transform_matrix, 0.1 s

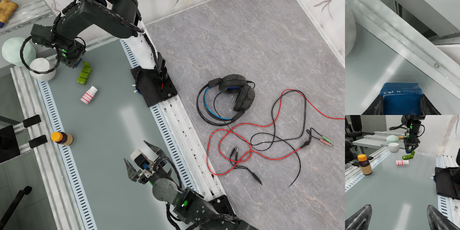R -188 44 139, -32 92 -24, 94 34 1, 81. L -296 520 30, -18 23 -96, 80 60 0, 43. Camera -106 -60 876, 10 23 -97, 91 -41 0
right matrix: -0.092 0.942 -0.322 -0.188 0.219 0.335 0.916 0.044 0.971 0.014 -0.237 0.139; gripper: 0.081
left matrix: -0.578 0.797 -0.176 -0.296 0.763 0.604 0.230 0.520 0.290 -0.002 -0.957 0.030; gripper: 0.043

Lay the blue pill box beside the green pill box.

right matrix: -0.094 0.942 -0.322 -0.188 0.220 0.335 0.916 0.044 0.971 0.015 -0.239 0.139; gripper: 0.080
left matrix: -0.484 0.858 -0.172 -0.289 0.810 0.514 0.281 0.525 0.330 -0.003 -0.944 0.027; gripper: 0.000
